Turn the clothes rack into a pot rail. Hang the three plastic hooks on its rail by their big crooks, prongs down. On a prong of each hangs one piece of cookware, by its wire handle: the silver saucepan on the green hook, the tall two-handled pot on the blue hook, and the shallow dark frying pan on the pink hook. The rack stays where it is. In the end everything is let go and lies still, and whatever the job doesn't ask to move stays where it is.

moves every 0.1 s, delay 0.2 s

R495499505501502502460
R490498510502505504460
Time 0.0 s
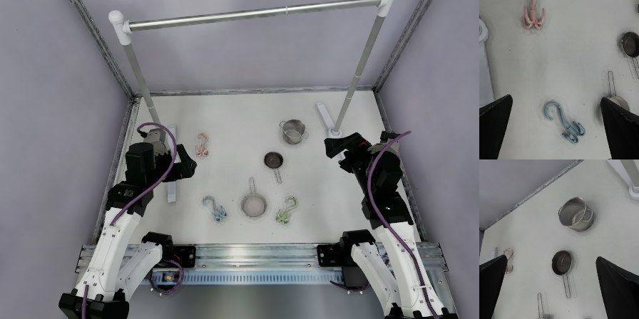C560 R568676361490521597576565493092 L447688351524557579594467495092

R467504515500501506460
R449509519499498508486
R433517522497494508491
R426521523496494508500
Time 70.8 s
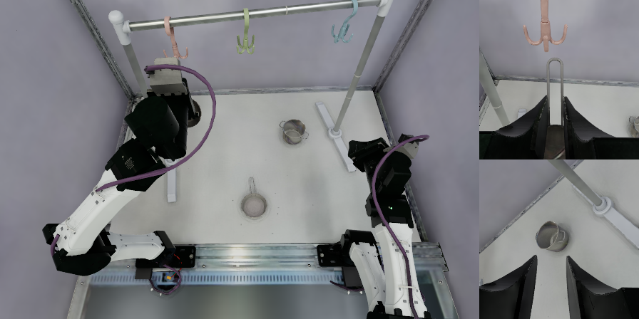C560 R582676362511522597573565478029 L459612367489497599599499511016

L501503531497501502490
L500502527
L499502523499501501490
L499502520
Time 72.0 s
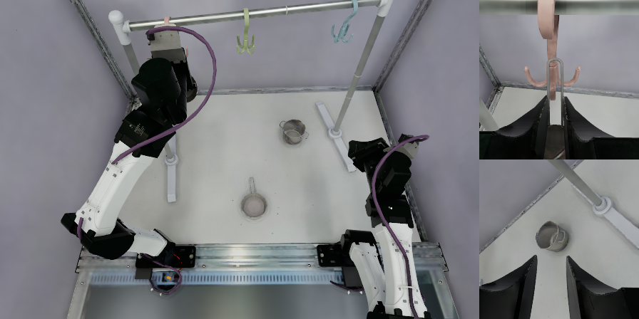C560 R582676362511522597573565478029 L457612383487500599599502513016

L499500502
hold
hold
hold
hold
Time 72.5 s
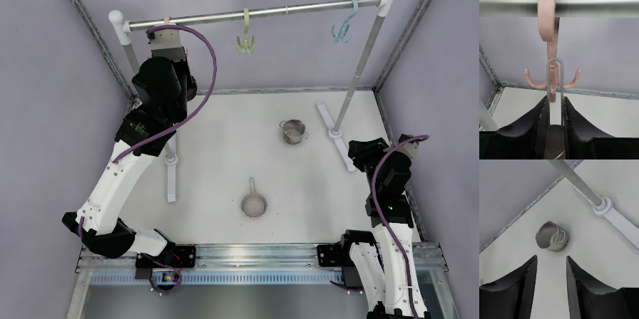C560 R582676362511522597573565478029 L457612383487500599599502513016

L498500499500498500490
L496500499500497501490
L496500499500497501490
L497500499
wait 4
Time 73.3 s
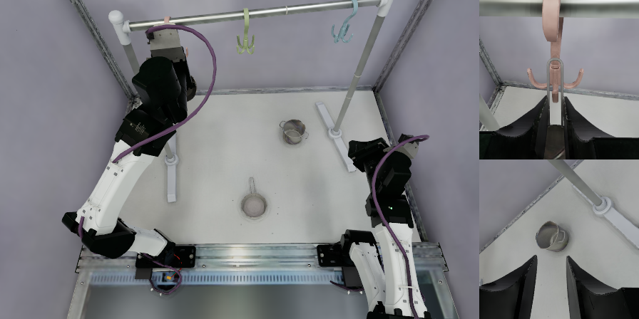C560 R582676362511522597573565478029 L456612383485500599599502515016

hold
hold
hold
L502500501500501500490
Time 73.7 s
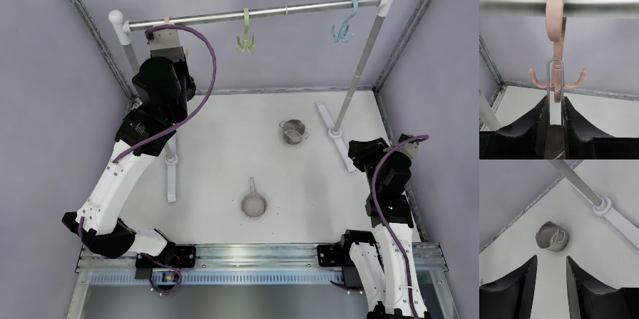C560 R582676362511522597573565478029 L456612383484500599599502516016

L503500501500502500490
L503504500498502500490
L503509500497502500490
L503512499495502499490
L503515498494502499490
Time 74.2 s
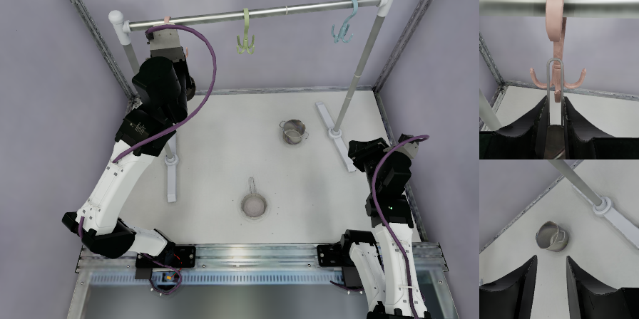C560 R582676362511522597573565478029 L456612383484501599599503516016

L504517498493502499490
L504517498493502499490
L504516497494502498490
L504516497494502498490
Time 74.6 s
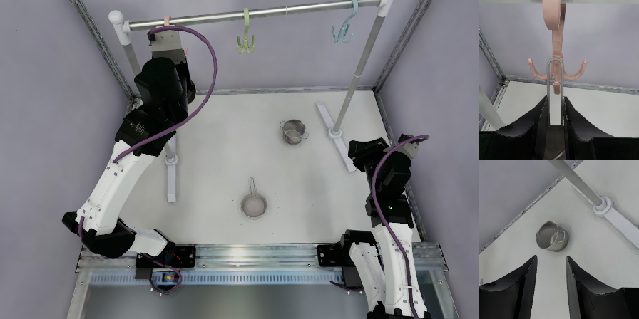C560 R582676362511522597573565478029 L456616382484505599599504516016

L504517497493502498490
L503519497493501498490
L503522496491501499490
L502526494489502500490
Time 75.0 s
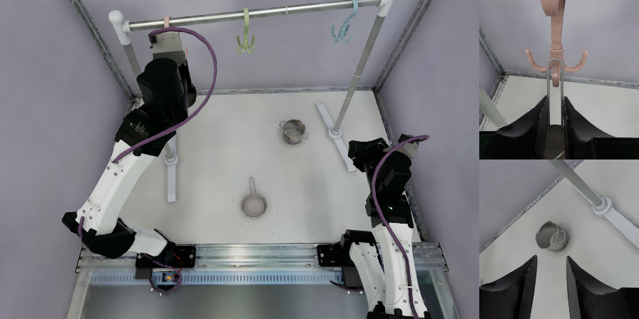C560 R582676362511522597573565478029 L456617382484507599599503515016

L502526495489502501490
L502525496490502502490
L502520497492502501490
L502520497492501502490
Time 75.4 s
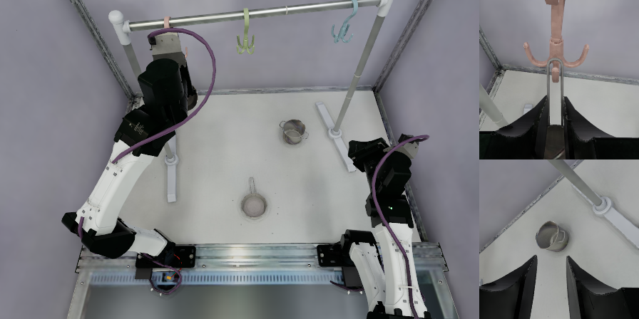C560 R582676362511522597573565478030 L456619381485510598599501515016

L502519497493501502490
L502519497493502502490
L501519497493501503490
L501518497493501504490
